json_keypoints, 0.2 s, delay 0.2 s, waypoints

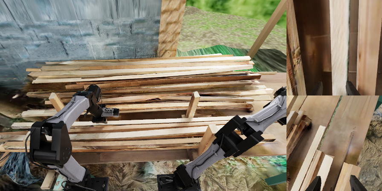R 213 -703 246, 21 -53 -82, -93 -37 1, 45. L 321 155 107, 13 -24 -96, -99 2 -14, 36. Camera -122 -49 807, 66 -3 -75, -4 -100 0
{"right": {"points": [188.1, -639.2, 344.5, 243.1, -691.0, 245.8, 182.6, -715.4, 246.4]}, "left": {"points": [305.2, 183.6, 222.2, 293.0, 155.4, 102.9, 348.1, 154.1, 110.6]}}

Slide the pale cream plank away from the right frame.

{"right": {"points": [188.3, -639.4, 344.8, 242.8, -691.1, 245.8, 182.6, -715.2, 246.5]}, "left": {"points": [308.0, 192.8, 221.8, 293.2, 176.2, 100.8, 347.7, 175.4, 106.6]}}
